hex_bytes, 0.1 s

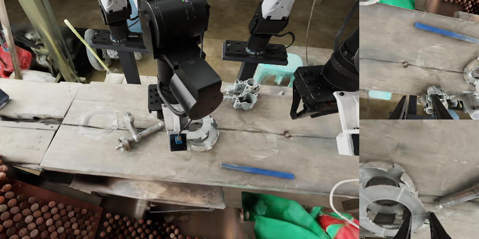R -12 380 248, -2 100 1, -100 -2 -8, 26. L 237 293 207, 1 100 4, -100 1 -8, 35. Camera 430, 0 84 55, 100 0 0

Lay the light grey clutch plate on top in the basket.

800800800800800800D5F800800800800800800A0B
